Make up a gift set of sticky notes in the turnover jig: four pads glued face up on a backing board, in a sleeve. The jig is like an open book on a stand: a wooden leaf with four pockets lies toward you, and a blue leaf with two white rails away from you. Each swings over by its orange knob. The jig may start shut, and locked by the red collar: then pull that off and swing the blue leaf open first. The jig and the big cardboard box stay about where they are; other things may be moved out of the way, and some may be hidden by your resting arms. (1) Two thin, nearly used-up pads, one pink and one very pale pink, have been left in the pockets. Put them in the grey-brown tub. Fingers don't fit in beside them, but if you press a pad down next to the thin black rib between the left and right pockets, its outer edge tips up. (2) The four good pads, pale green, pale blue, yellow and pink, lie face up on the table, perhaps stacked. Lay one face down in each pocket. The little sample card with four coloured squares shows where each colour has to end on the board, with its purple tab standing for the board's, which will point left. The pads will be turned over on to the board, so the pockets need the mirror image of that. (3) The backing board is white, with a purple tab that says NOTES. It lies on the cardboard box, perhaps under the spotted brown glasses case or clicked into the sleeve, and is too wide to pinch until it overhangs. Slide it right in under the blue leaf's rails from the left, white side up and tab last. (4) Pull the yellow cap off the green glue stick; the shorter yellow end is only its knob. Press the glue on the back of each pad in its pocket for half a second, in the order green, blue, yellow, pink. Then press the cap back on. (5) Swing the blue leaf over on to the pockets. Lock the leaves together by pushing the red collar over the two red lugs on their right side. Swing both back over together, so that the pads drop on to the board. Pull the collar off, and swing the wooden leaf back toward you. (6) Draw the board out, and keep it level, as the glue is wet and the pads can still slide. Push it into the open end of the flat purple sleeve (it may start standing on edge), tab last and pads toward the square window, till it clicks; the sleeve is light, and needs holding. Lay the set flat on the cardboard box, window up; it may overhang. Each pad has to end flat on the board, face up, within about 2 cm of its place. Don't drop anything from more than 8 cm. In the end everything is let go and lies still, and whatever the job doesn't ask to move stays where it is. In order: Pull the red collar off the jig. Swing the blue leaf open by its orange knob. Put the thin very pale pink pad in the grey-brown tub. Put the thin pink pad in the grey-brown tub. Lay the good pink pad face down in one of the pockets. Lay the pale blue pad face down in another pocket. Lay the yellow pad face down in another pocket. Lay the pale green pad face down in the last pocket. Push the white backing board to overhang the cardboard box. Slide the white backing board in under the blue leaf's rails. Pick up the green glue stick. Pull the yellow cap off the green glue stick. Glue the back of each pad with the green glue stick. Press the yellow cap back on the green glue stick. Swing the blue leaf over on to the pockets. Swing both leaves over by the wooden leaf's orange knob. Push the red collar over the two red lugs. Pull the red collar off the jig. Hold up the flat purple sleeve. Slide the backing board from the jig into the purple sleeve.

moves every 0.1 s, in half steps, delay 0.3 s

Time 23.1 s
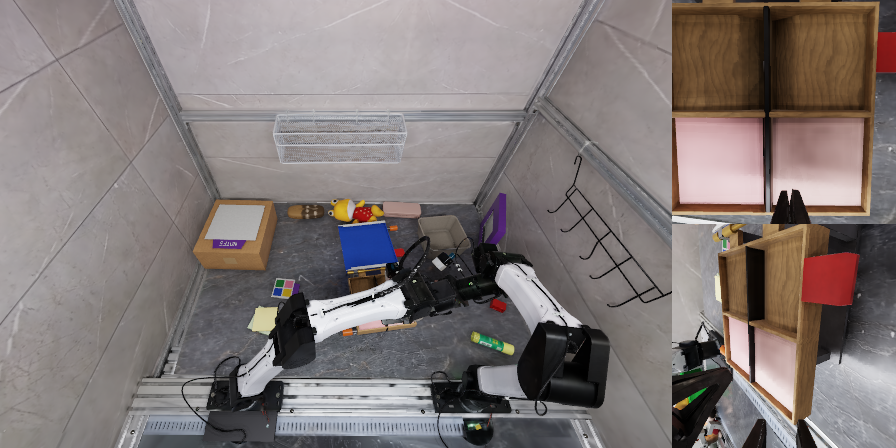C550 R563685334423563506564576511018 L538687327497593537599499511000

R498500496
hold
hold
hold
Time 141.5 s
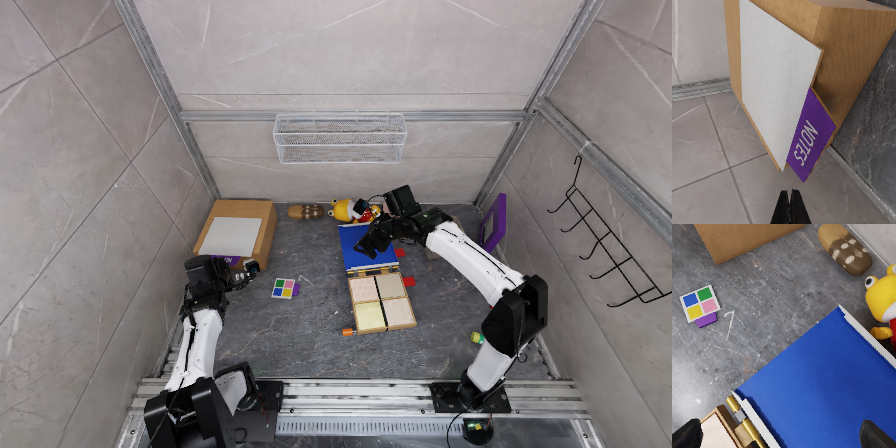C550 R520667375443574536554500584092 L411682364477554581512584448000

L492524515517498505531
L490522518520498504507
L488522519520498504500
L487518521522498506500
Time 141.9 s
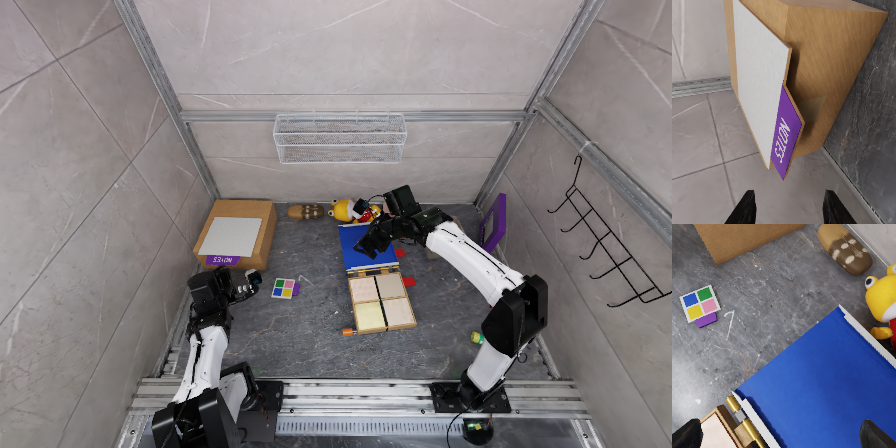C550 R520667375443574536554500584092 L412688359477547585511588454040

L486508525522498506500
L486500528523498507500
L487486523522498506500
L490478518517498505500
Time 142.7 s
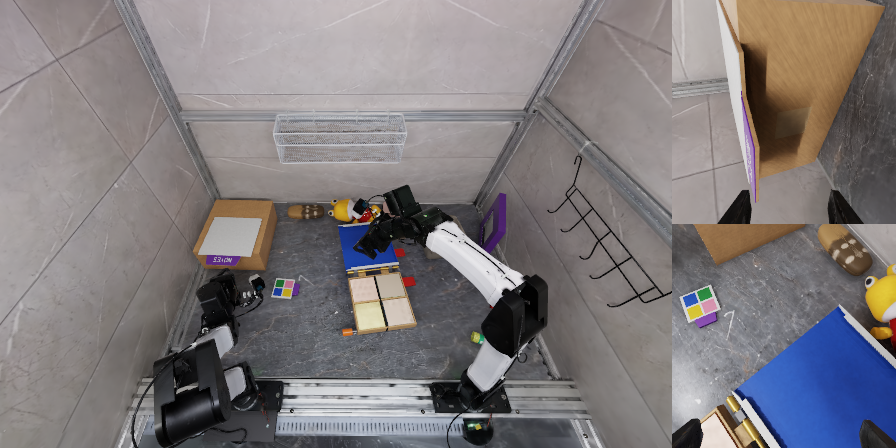C550 R520667375443574536554500584092 L411698362476538589508593463046

L496500502
L496500502
hold
hold
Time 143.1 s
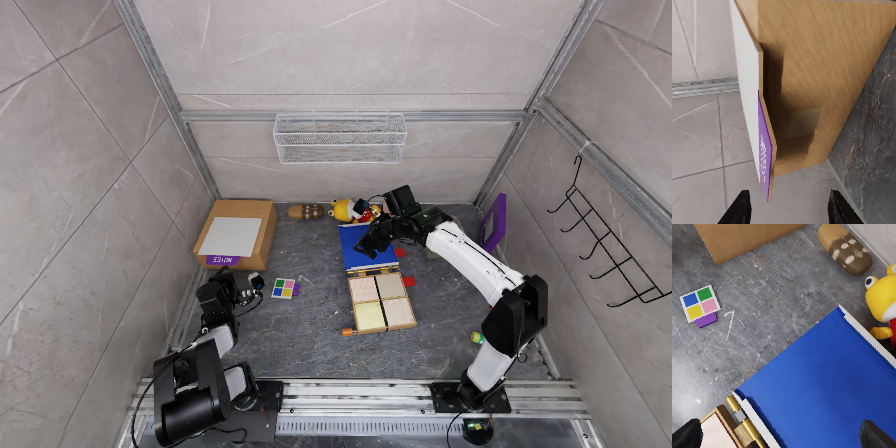C550 R520667375443574536554500584092 L410696363476535591508594466046

hold
hold
hold
hold
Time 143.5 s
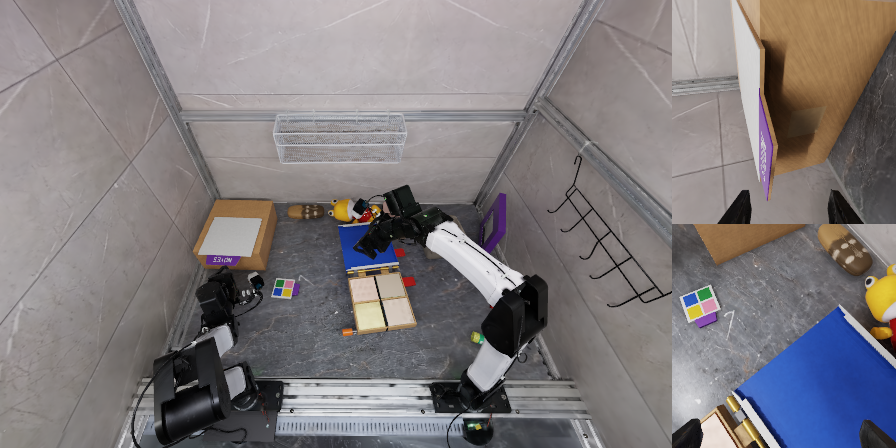C550 R520667375443574536554500584092 L410696363475535591508594466046

L497500503501500501500
L498500506
L498498511506500502500
L497494516510500504500
L496490520514500505500
L496486523517500505500
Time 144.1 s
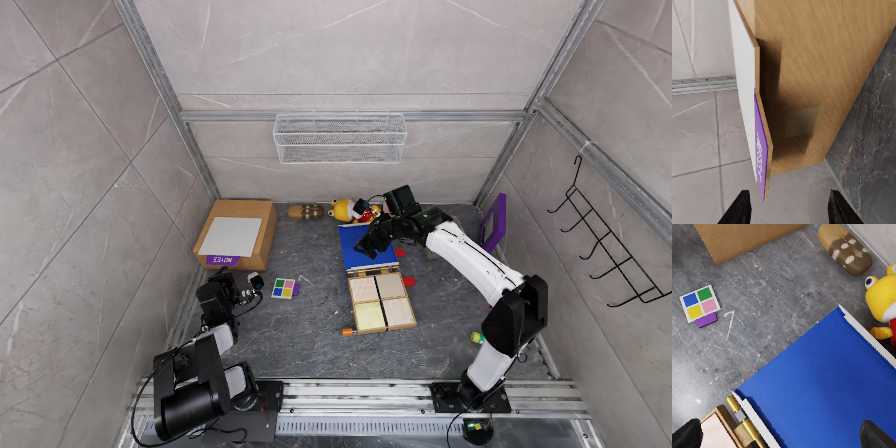C550 R520667375443574536554500584092 L410697363475535590509594466046

L496482523519500506500
L496480523520500507500
L496478523520500507500
L496478523520500507500
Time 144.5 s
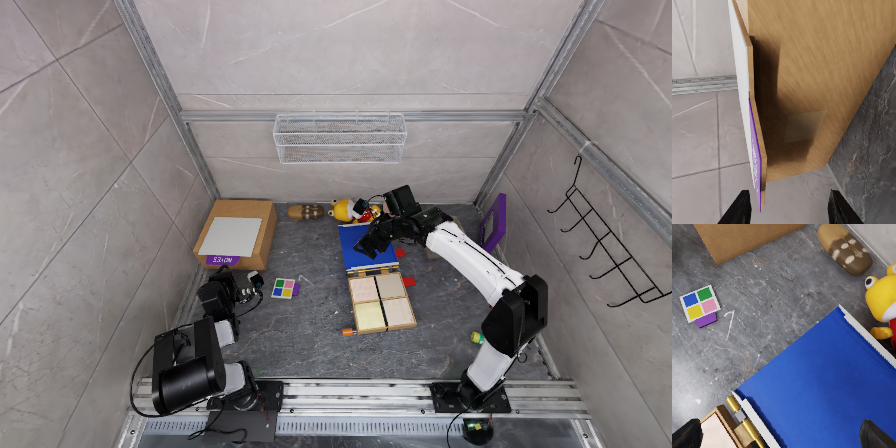C550 R520667375443574536554500584092 L409699366475532591508595469046

L496476523520500507500
L496474526520500507500
L495472527520500507500
L495468527520498507500
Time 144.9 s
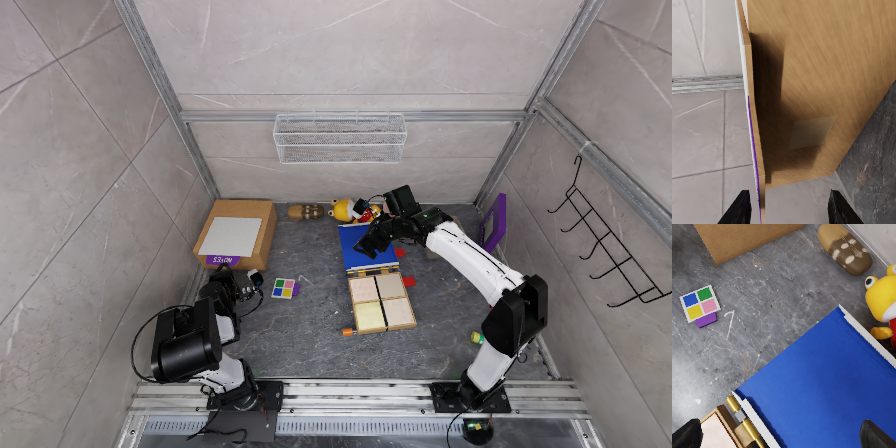C550 R520667375443574536554500584092 L408699369474527593507596474046

L495470527519500506488
L496472526519500506488
L496478523514498505494
L497480519513498503500
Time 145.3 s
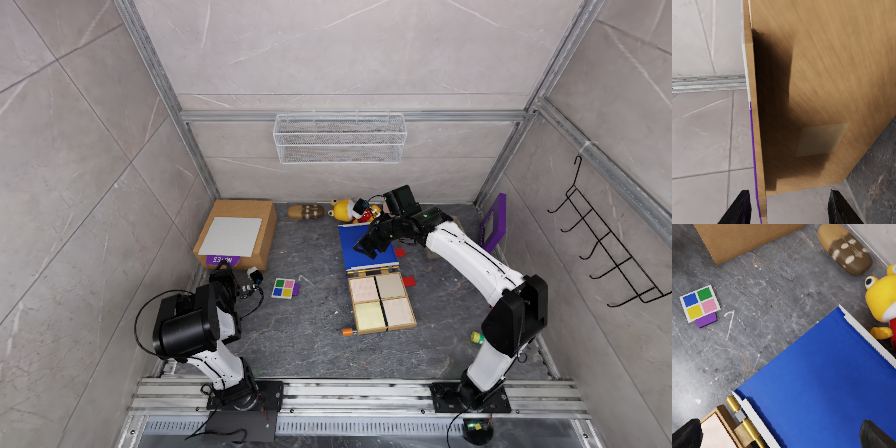C550 R520667375443574536554500584092 L406699372473520594505598480044

L499480513510498504500
L499484510509498502500
L500490506506498502500
L500492506
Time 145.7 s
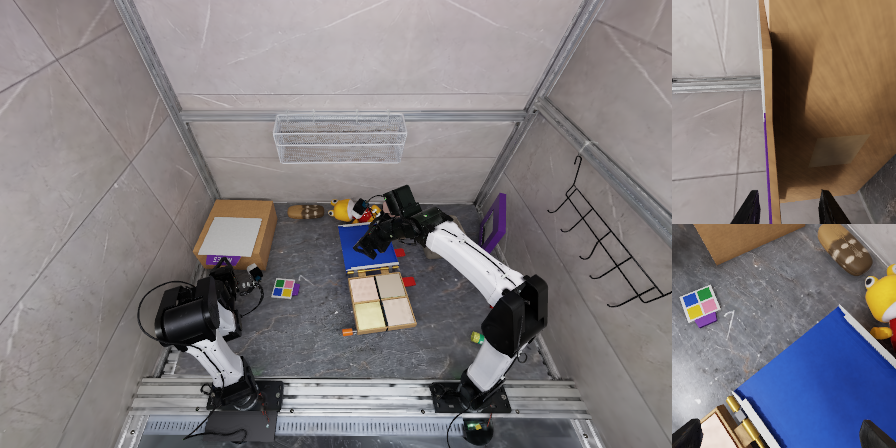C550 R520667375443574536554500584092 L406698375473515595504599485035

L500494506
L500494506
L499496504501498501466
L499498501500498500466
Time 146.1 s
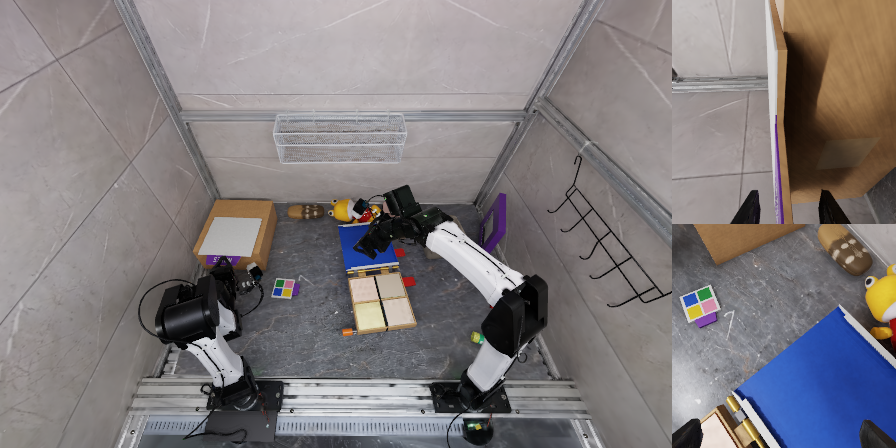C550 R520667375443574536554500584092 L406697375473513596503599487035

L497500500500500500487
L500528494488500495500
L501522493490500496500
L502516494490500496500
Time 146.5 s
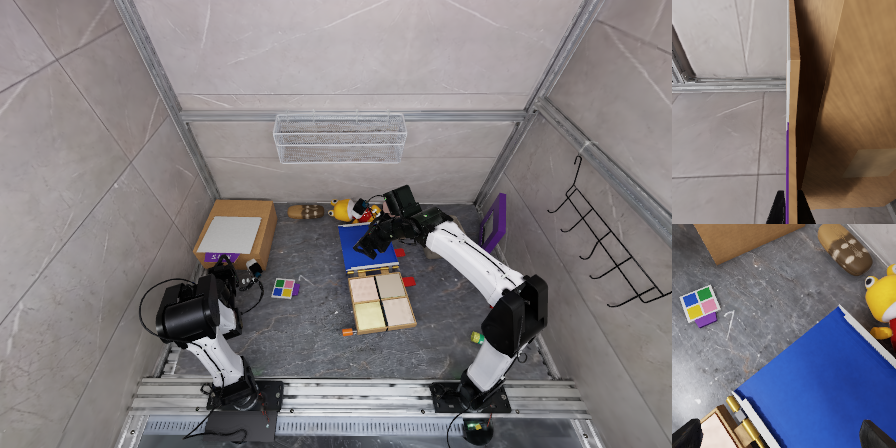C550 R520667375443574536554500584092 L406692377473506596501600493004

L504502493493500496498
L502488491493500496498
L502468489497500497498
L502450489
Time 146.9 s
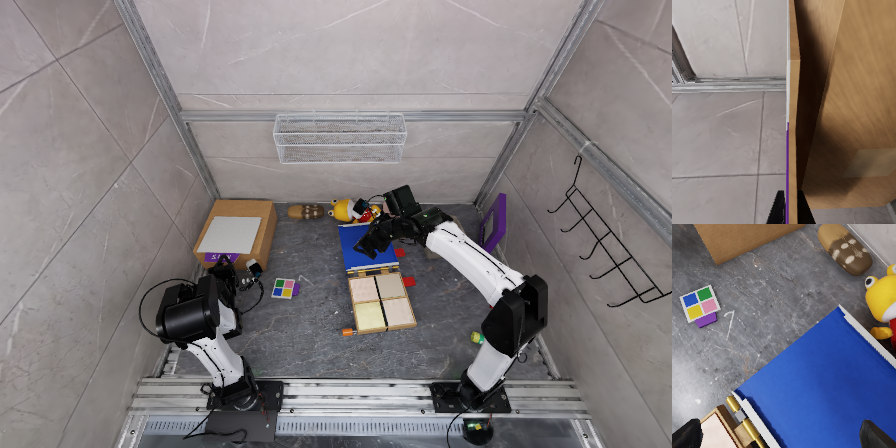C550 R520667375443574536554500584092 L406692377473507596501600493004

L508432491504504501498
L511418494509508502498
L536436502509530502498
L557454508507550504498
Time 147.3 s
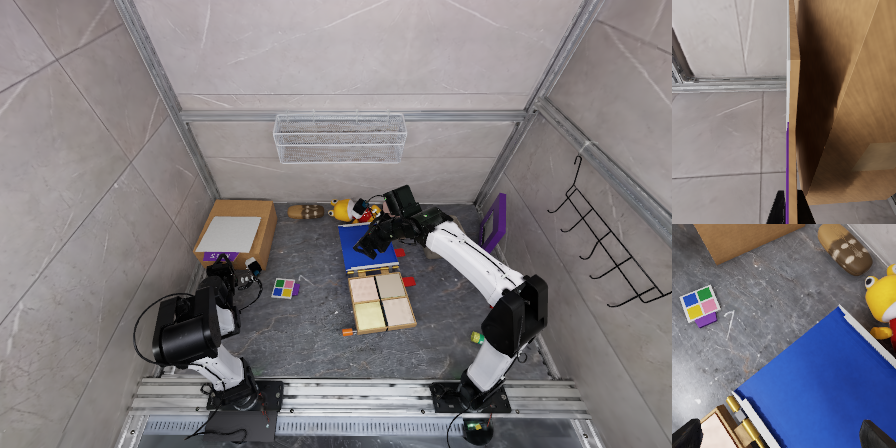C550 R520667375443574536554500584092 L406688375473510596502600490004

L581474511504568504498
L594476511506578505498
L604468512512586508498
L607466509513588509498
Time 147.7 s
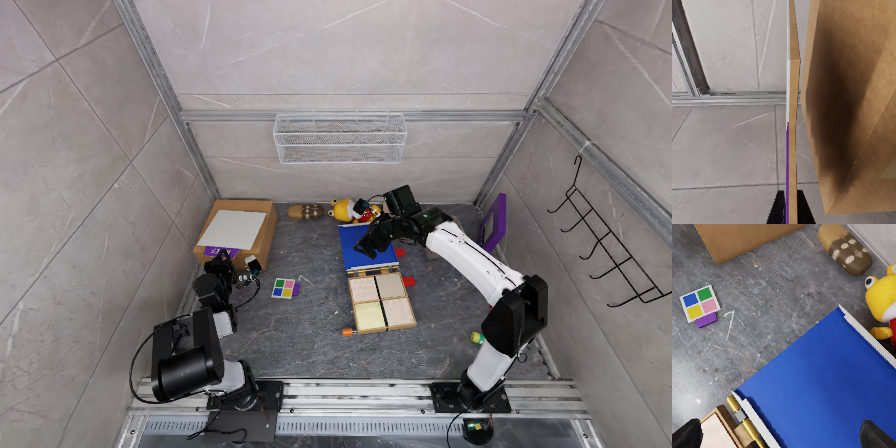C550 R520667375443574536554500584092 L411682375485509598502600491004

L608470505512588508498
L608468499515590508498
L606472495515590508498
L606478492512590508498
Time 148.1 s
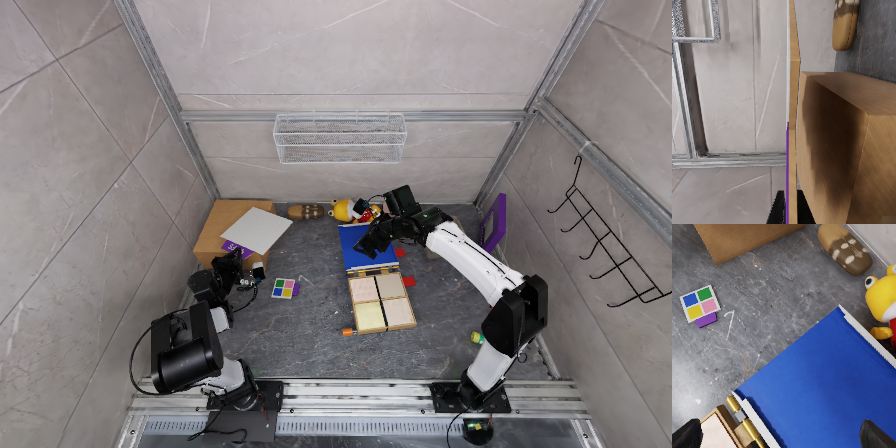C550 R520667375443574536554500584092 L421683377516510598502599490004

L603482487512586508498
L601486485510584506498
L588502482509572505498
L573514481507562504498
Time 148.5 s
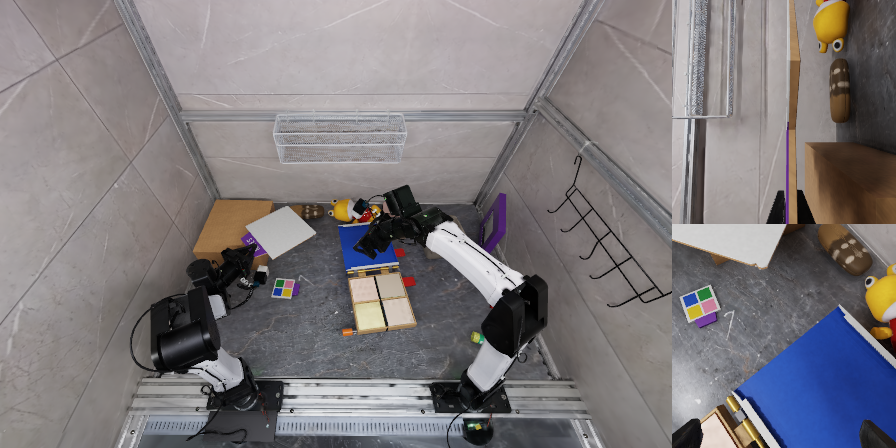C550 R520667375443574536554500584092 L436681379557507582498600493004

L554528481507544501498
L540534485509532502498
L529534488510522501498
L522528490513514503498
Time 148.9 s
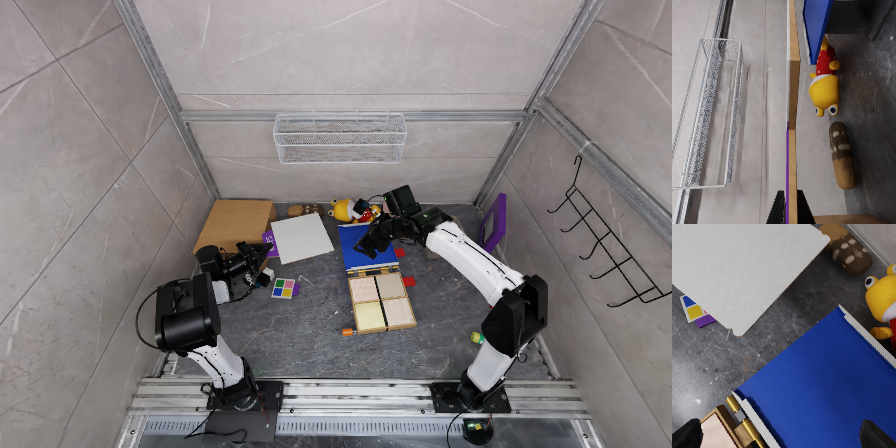C550 R520667375443574536554500584092 L449682380580507560495600495004

L518518492516510503498
L516514491516508503498
L514506491513508503498
L511502491511506502498
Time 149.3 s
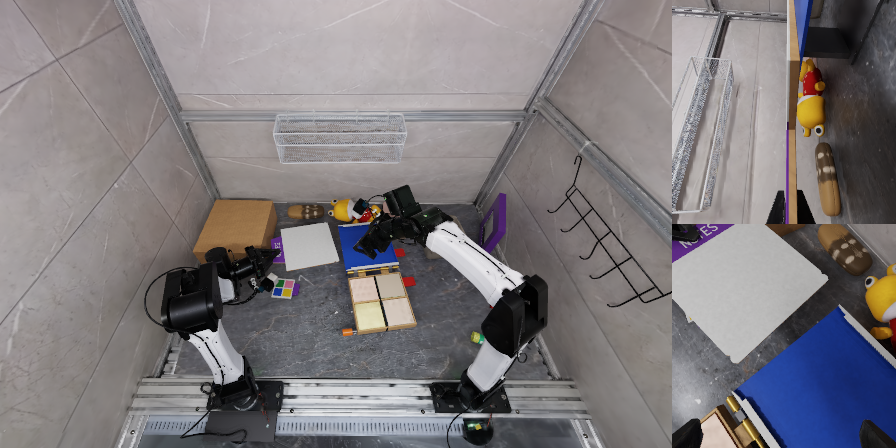C550 R520667375443574536554500584092 L453690379584507553496600493004

L508496491509506502498
L505496491507506501498
L505498491506504500498
L505498491506504500498
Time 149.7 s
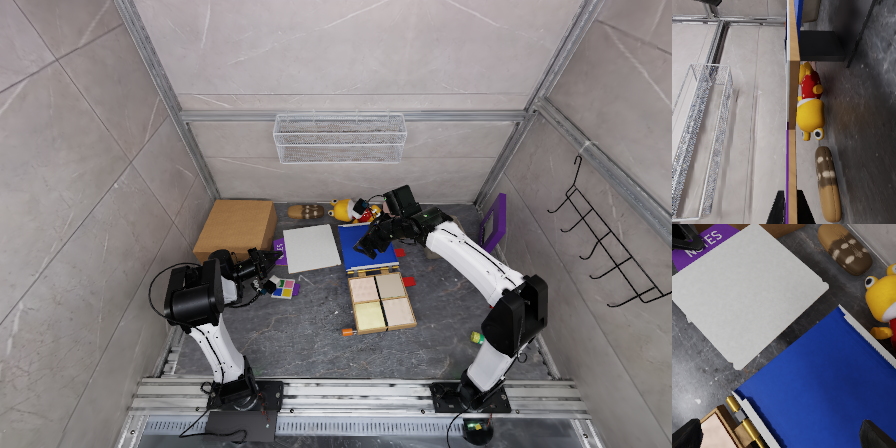C550 R520667375443574536554500584092 L454692379585506552495600496004

L505498491504504501498
L504496493504506501498
L505496494504504501498
L504496496
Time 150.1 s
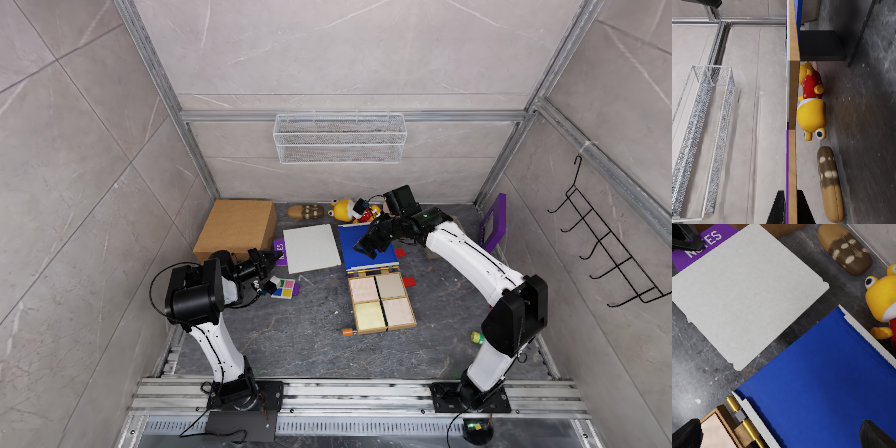C550 R520667375443574536554500584092 L454692379585505552495600498004

L503496497
hold
hold
hold
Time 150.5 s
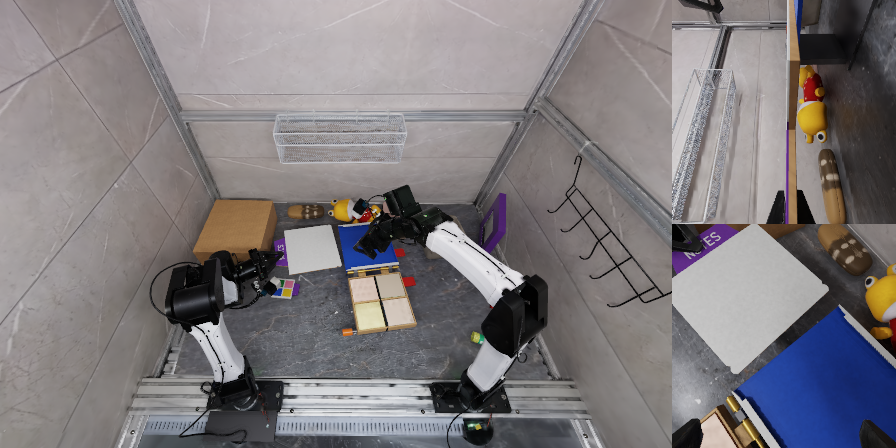C550 R520667375443574536554500584092 L455692378586505551495600499004

hold
hold
L501498501
L506498502
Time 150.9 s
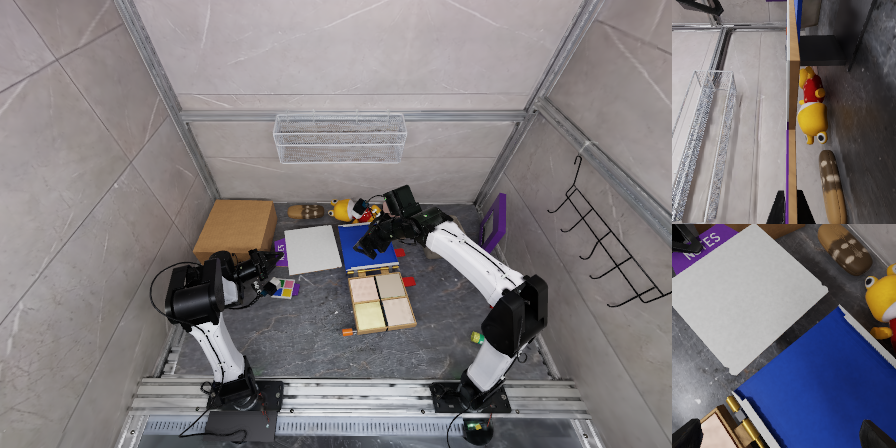C550 R520667375443574536554500584092 L455692378586505551495600499004

L513500503
L520504507
L520508510
L516512512
L506520511497494497498
L499526510494492498498
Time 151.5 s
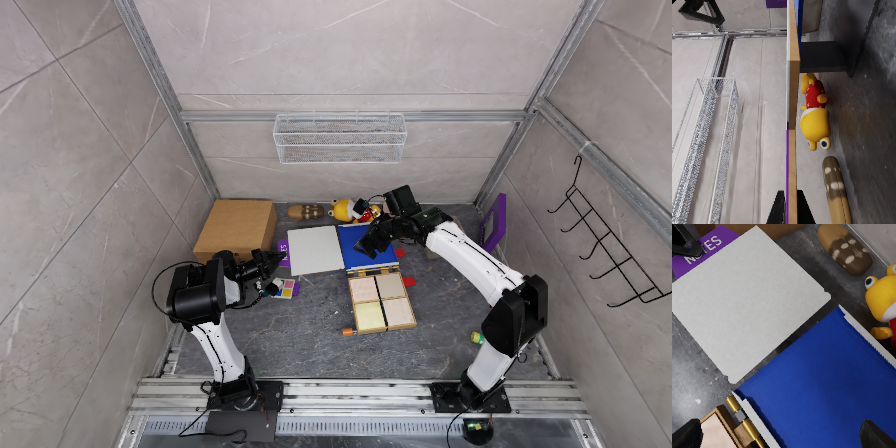C550 R520667375443574536554500584092 L457692378587505549494600501004

L496524502494492498498
L497516495494492498498
L497510492496494499498
L497508492496496499498
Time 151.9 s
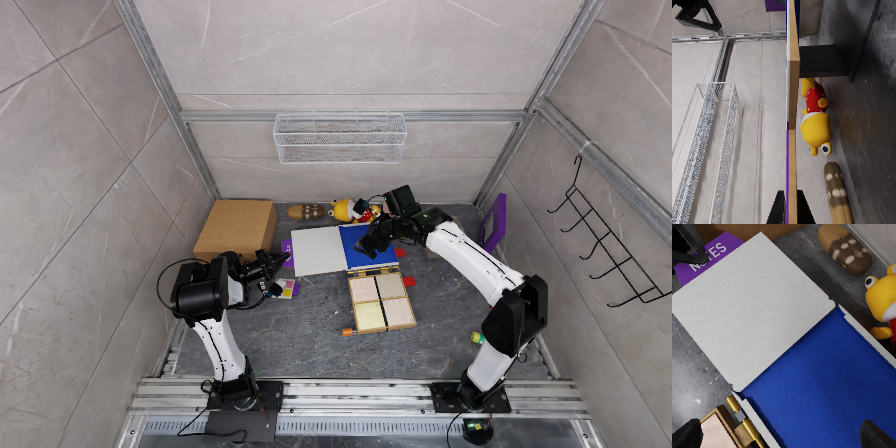C550 R520667375443574536554500584092 L460693378588504548494600503004

L498506493
L500506494
L498504496
L498504496
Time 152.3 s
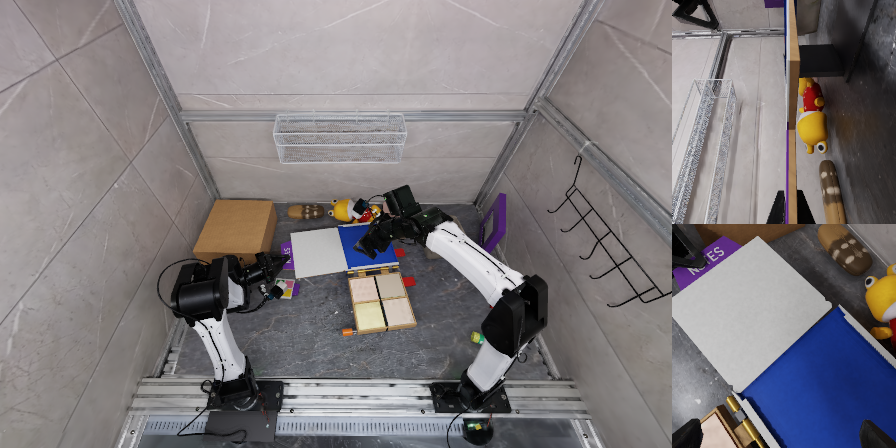C550 R520667375443574536554500584092 L460694376587504550495600501004

L500504497
L500504500
L503502505500504500498
L505504510500506500498
L508502515500508500498
L510504519499510499498
L511508521496510499498
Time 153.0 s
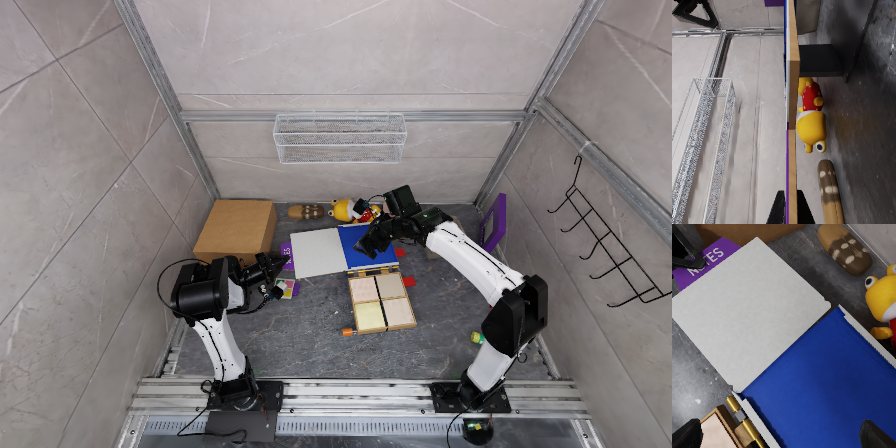C550 R520667375443574536554500584092 L460694376586504550495600500004

L514510520494508498498
L518510516494506498498
L522510514494504498498
L521510513494504498498
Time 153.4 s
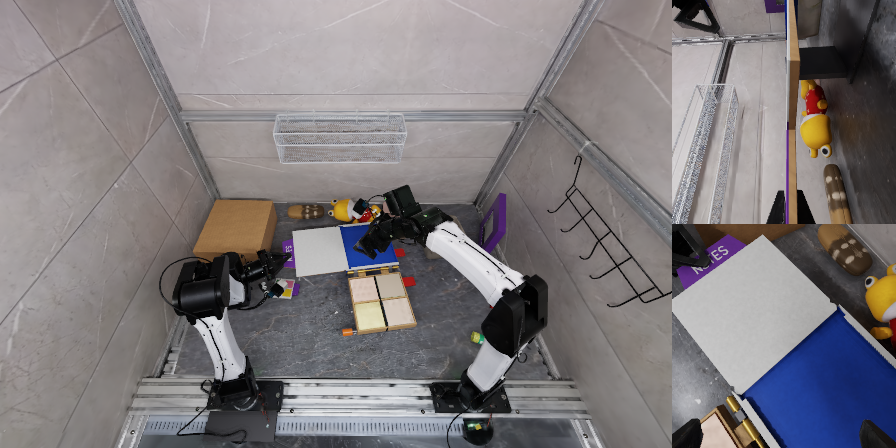C550 R520667375443574536554500584092 L461694378588503547494600503004

L521510513494504498498
L518510510494502498498
L512510508494502498498
L512510508494502498498
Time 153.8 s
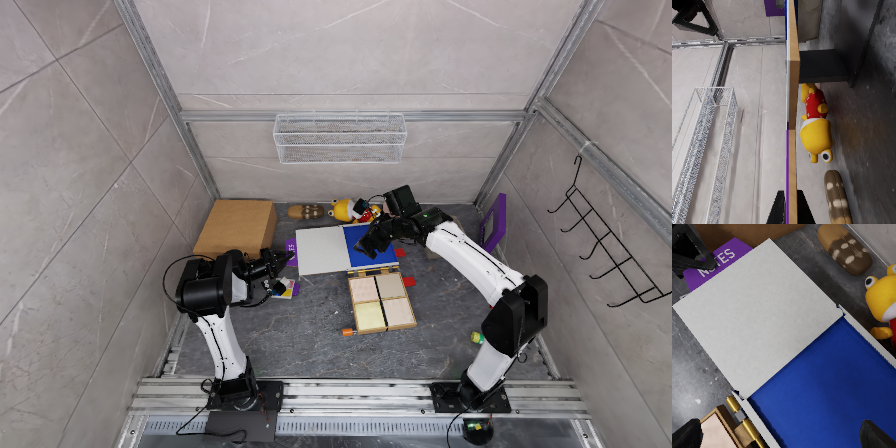C550 R520667375443574536554500584092 L463694379589504546494600503004

L512510508
L512510508494502498498
L512508508
L509508508
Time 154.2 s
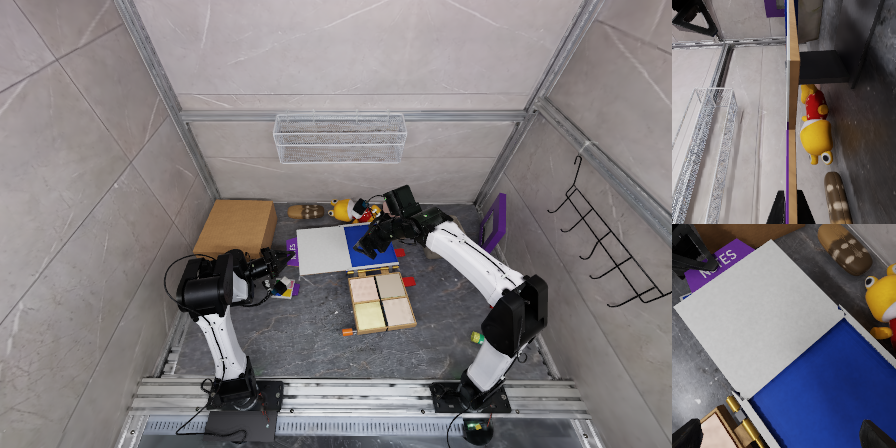C550 R520667375443574536554500584092 L464694380589503545495600503004

L509508505
L506506502
L503506500
L501506501
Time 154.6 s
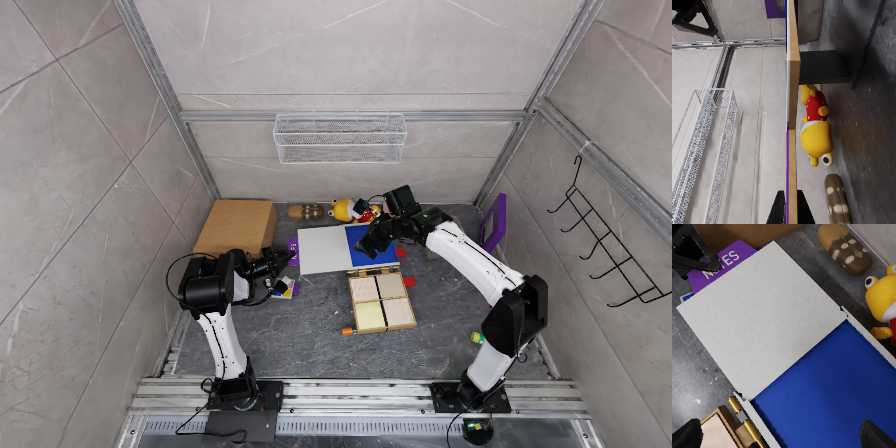C550 R520667375443574536554500584092 L465694380589503545495600503004

L500506500
L500506500
L500506500
L500506500
L500506500
L500506500
L500504500
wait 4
L504504501
L509504502
L520504504500500497498
L532504507500502497498
L532502507
